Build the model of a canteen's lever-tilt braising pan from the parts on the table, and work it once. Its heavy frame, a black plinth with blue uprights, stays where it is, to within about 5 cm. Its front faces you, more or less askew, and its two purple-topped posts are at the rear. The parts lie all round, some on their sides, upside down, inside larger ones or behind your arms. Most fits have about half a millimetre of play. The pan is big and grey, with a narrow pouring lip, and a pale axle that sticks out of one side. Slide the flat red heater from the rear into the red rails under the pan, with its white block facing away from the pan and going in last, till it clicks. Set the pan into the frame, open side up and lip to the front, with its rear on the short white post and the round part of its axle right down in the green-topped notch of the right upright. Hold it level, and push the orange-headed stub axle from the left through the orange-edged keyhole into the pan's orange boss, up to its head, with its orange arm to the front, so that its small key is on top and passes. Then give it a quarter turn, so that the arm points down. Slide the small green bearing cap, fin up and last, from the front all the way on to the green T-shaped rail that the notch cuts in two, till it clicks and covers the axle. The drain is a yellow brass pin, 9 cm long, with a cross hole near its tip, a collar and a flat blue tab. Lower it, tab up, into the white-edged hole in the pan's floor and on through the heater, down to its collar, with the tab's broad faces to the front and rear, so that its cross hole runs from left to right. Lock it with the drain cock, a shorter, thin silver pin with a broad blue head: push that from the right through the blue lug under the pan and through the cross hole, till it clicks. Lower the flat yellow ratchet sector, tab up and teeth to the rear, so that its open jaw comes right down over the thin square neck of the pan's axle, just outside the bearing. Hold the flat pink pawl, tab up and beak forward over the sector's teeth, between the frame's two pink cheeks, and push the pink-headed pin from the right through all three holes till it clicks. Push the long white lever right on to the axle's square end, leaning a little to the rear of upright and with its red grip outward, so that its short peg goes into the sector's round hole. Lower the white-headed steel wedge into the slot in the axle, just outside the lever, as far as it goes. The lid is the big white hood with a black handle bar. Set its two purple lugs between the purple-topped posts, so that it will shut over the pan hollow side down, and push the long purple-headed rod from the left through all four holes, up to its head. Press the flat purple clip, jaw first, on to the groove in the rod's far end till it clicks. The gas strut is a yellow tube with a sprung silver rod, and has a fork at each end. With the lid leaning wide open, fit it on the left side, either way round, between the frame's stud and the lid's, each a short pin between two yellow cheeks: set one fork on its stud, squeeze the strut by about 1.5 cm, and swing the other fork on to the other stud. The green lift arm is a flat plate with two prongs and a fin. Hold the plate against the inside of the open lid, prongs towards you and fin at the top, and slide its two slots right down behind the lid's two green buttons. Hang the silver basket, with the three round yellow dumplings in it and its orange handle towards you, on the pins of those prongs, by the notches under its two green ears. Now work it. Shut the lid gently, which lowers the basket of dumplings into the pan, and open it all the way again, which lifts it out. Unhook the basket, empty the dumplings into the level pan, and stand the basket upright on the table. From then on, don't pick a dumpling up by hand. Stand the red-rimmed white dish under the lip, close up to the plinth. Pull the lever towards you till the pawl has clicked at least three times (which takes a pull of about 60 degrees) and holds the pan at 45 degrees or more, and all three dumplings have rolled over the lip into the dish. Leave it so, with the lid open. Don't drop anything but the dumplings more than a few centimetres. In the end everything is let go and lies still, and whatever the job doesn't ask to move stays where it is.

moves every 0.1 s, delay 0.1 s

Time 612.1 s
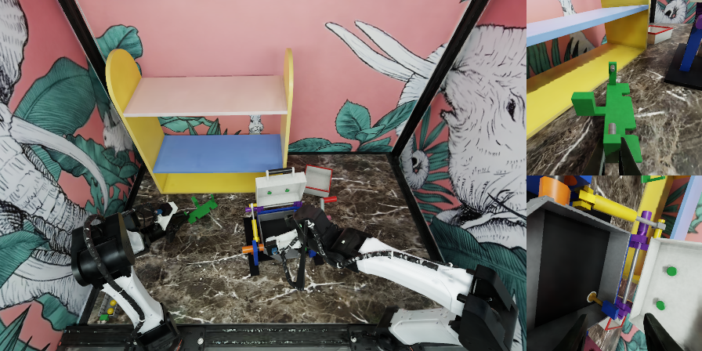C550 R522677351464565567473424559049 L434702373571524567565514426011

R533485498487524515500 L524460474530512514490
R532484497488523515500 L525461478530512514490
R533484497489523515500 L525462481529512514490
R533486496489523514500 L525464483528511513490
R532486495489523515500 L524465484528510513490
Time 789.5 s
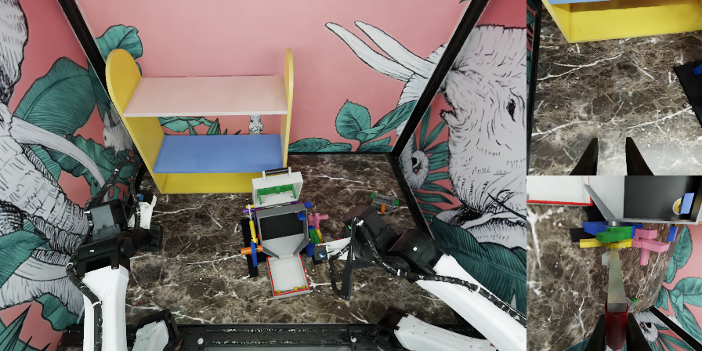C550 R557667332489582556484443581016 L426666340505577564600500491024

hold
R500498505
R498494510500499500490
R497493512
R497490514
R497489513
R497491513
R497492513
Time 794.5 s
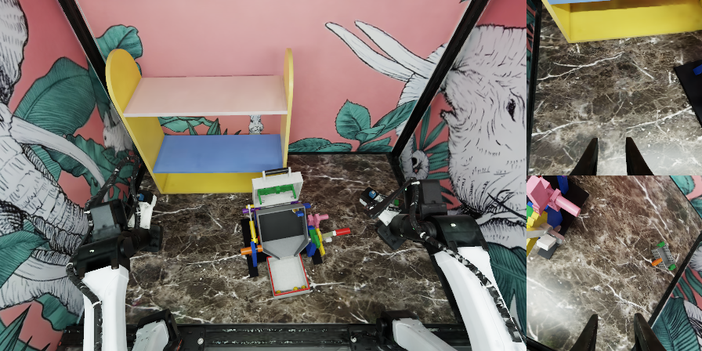C550 R582661341493585553577470557031 L426666340505577564600500491024

R517499507508524517500
R518498507509524517500
R519498507510524517500
R518499506509522515500
R515497505509519512500
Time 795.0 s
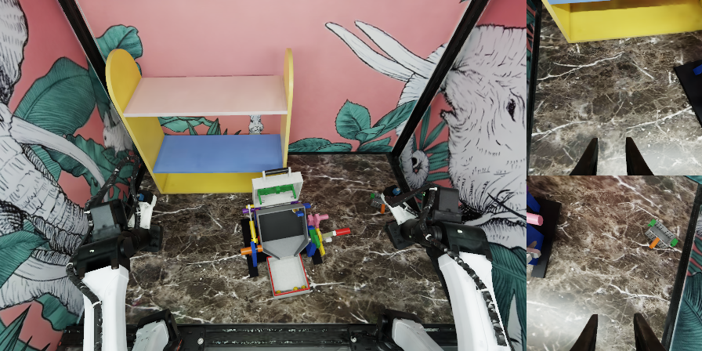C550 R591665341495582556595487527031 L426666340505577564600500491024

R513495505509516510500
R508494505508511506500
R507494504508510505500
R506494504507509504500
R508495503507509504500
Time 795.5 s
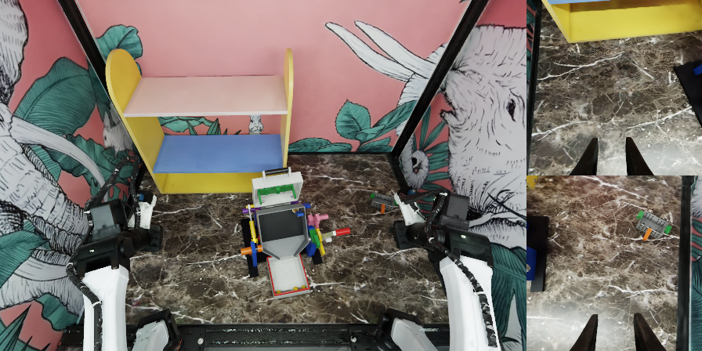C550 R595667341497581559599495513031 L426666340505577564600500491024

R509494502507509504500
R509495502507509504500
R508495502507509504500
R505494504506507503500
R503492504506505502500
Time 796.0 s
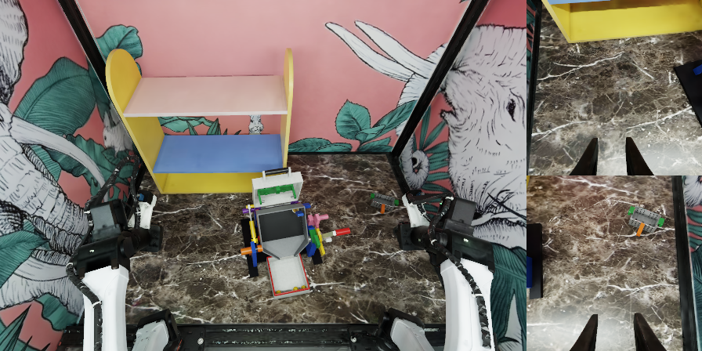C550 R598668340498580560600499504031 L426666340505577564600500491024

R501491505506503501500
R501491505506503500500
R502492505506502500500
R502492505506502500500
R501493504505502499500
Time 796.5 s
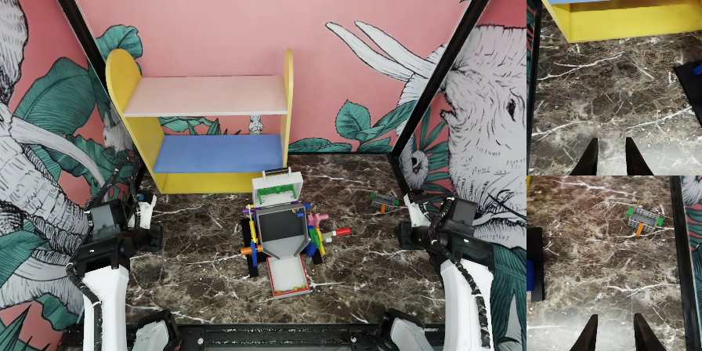C550 R598668341498579561600500502031 L426666340505577564600500491024

R501495502503502499500
R500498501
hold
hold
hold
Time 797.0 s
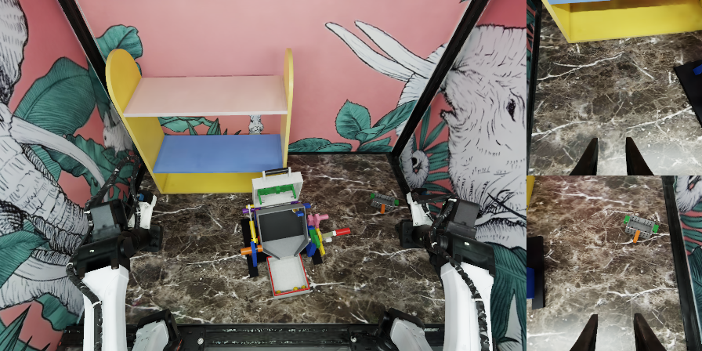C550 R599666342500577564600501500031 L426666340505577564600500491024

hold
hold
hold
hold
hold
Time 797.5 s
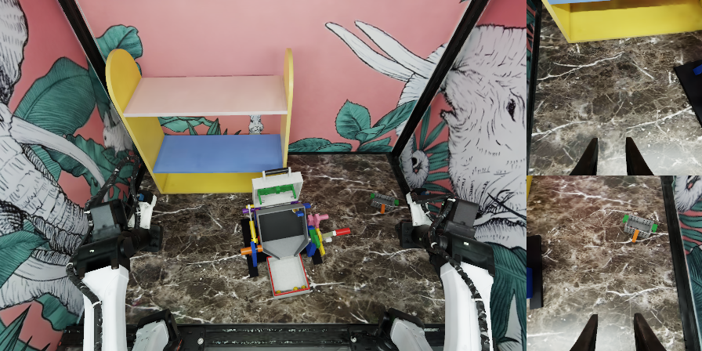C550 R599666342501577564600499500031 L426666340505577564600500491024

hold
hold
hold
hold
hold
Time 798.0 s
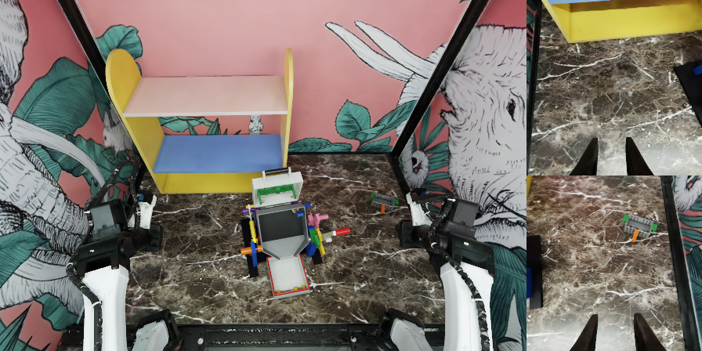C550 R599666342501577564600499500031 L426666340505577564600500491024

hold
hold
hold
hold
hold
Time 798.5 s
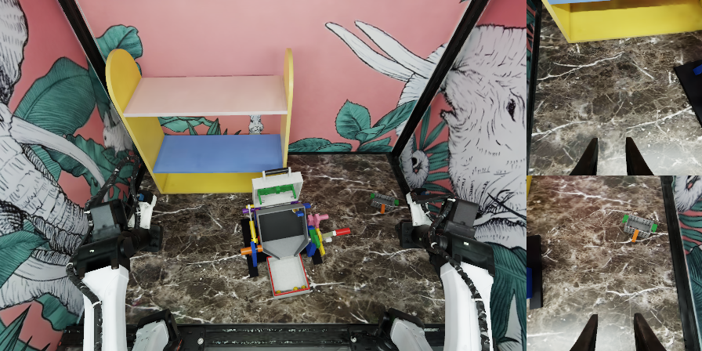C550 R599666342501577564600499500031 L426666340505577564600500491024

done
